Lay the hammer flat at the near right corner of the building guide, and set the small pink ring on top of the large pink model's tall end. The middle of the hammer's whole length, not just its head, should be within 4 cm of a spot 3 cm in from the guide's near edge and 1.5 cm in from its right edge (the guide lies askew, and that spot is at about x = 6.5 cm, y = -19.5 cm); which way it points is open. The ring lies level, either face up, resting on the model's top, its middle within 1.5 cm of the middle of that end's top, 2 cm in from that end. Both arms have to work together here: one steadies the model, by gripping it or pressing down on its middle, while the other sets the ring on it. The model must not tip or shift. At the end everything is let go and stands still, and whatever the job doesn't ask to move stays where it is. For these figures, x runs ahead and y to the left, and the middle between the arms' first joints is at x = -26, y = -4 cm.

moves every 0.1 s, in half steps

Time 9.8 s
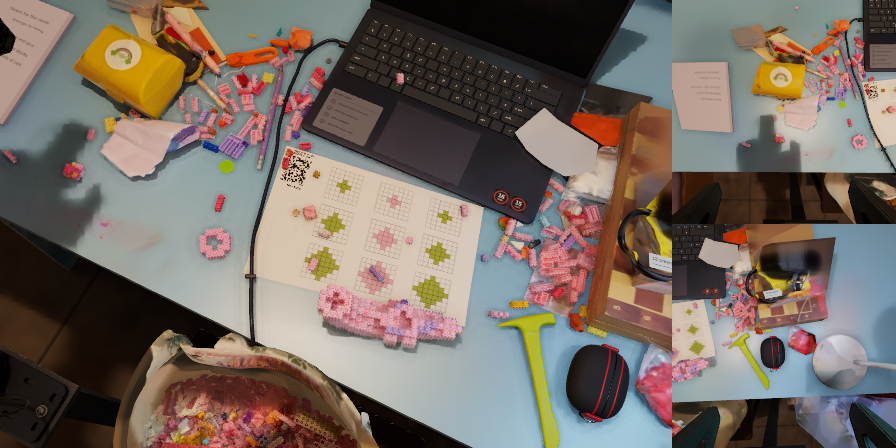C568 R579614269522588542590499456092 L418613348519588543591500459092

R493512505498496501490 L514514492500508500495
R489524509496492502490 L530528483501516497495
R481538517492488501485 L545540473503526497491
R474544522491484499490 L556540462507534495494
R476540521493484499495 L554530463508534492500
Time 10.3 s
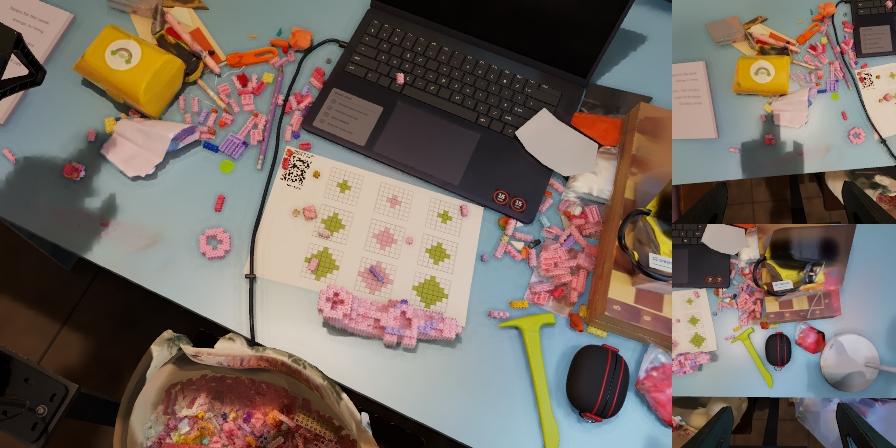C568 R576621272517590539592499462073 L424623344524589539586499449083

R475544519491484499490 L554532463506536493494
R474548522491482499490 L558536463506538493494
R474546522491482499495 L556536464506536493500
R474550522491482499490 L556536464506536493494
R473556524488480498490 L558538463505538491494
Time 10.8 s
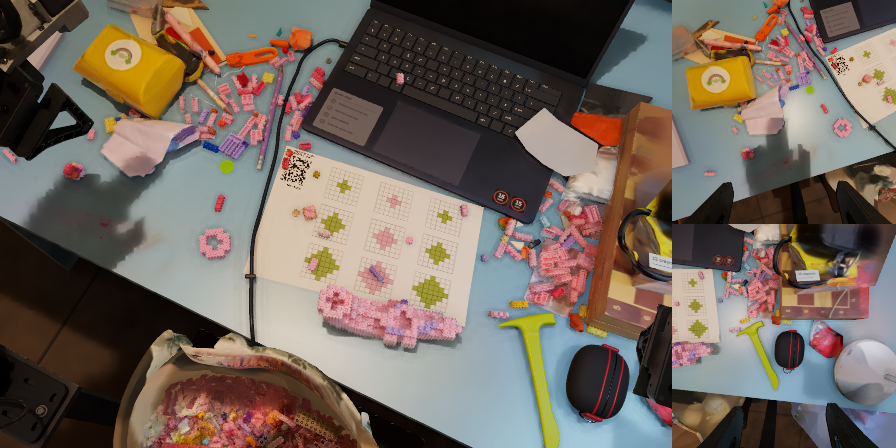C568 R571631276511593536596499472057 L435633338533588534573499432073

R474554522488482498495 L554534463505536491500
R474556522487482499490 L556536462503538492493
R473556524487480501490 L559538460505538491493
R475552523489482500495 L556534462505536491500
R474556522489480500490 L555536460503536492494
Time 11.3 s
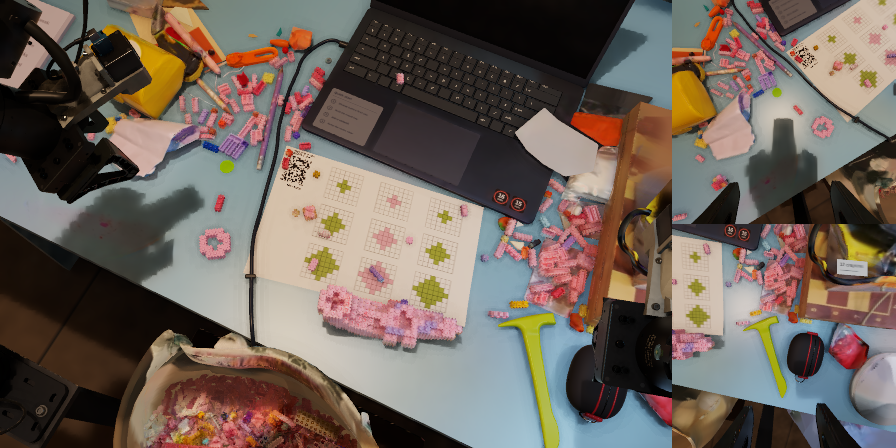C568 R566642281506595529599499483045 L444643332541587527558498419066

R474558522489480500490 L557536461505538491494
R475556519489480500495 L553534461505536491500
R477560518487480501500 L551542461503538492500
R479564517487478501500 L554548463503540492500
R482560514489480500500 L548548465500538496500
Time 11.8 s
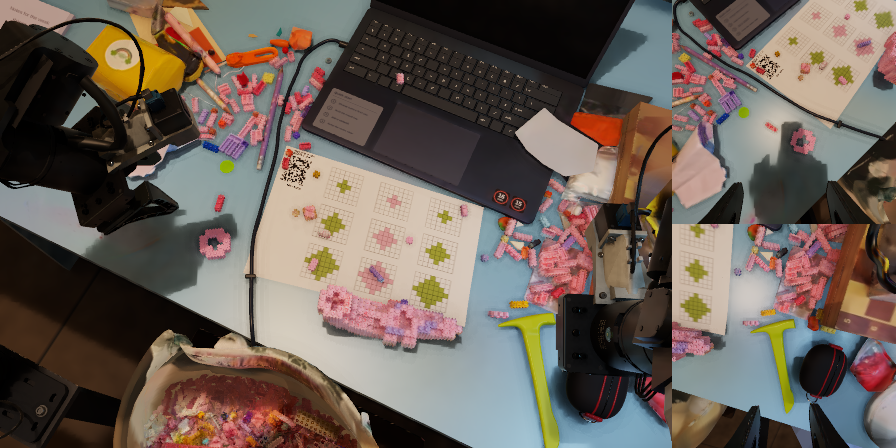C568 R561655285501597522600500496036 L456653326550584519538499407061

R484558509489480500500 L540556466498536496500
R488550507491482499500 L532554474500534496500
R490546506491482499500 L526552474500532496500
R491540504492484501500 L523544477500530496500
R493526503496488500500 L518524482500524496500
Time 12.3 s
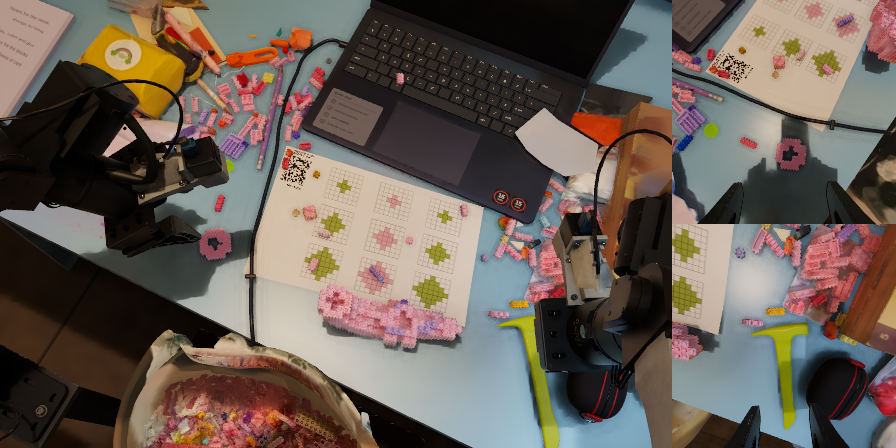C568 R560664286499599517600500504036 L460664323553584512523499403061

R493522503497490499500 L515518485500522496500
R494518502497490499500 L514516488500520494500
R494520500496492500500 L511520489500518494500
R494520502496492502500 L508520488498516496500
R494518502498492501500 L509516490500516496500
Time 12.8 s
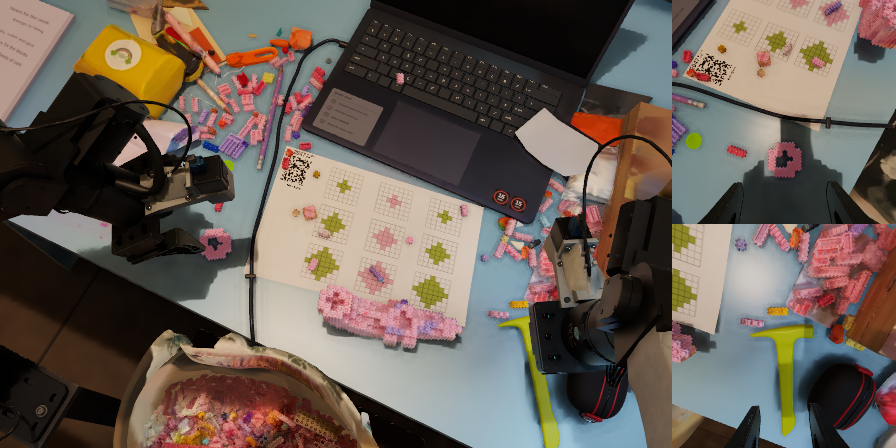C568 R559668286498599515600501507036 L461669321554584506514498401061

R496516502498492501500 L510514492500516496500
R496516500496492500500 L508514492500516496500
R496514502497494499500 L507510495500512494500
R496512502 L507504495500510494500
R496508502 L506500498500506494500
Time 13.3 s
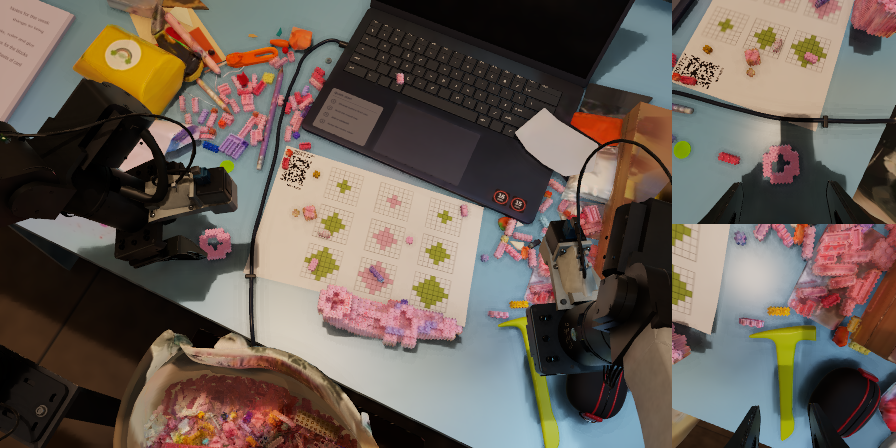C568 R559669286498599514600501509036 L462672320555583504508499400061

R496506502 L506498500500506496500
R497504503 L504498498498504496500
R494504502 L504498498
R496504502 L504496500
R498502501
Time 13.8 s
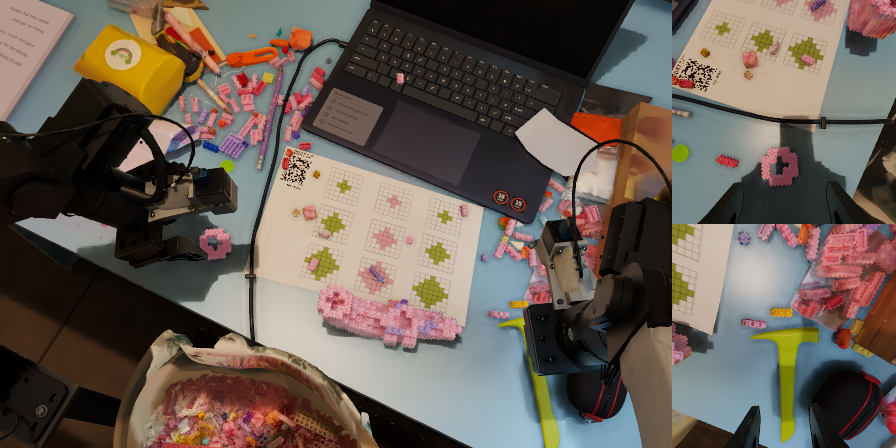C568 R559670286498599514599501511036 L462672320556583502507498400061

hold
hold
hold
hold
R500522504 L502518506502496499500
R500544506 L504538509502492499500
